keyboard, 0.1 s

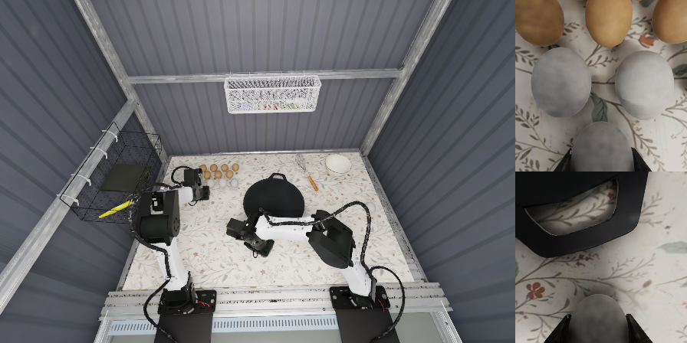R 2 864 316, 13 98 13, 86 -5 -50, 41. L -287 866 591, -1 82 57, 100 1 1, 42. Camera 890, -1 77 64, 100 2 0

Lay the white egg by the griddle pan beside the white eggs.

R> x3 L> x4
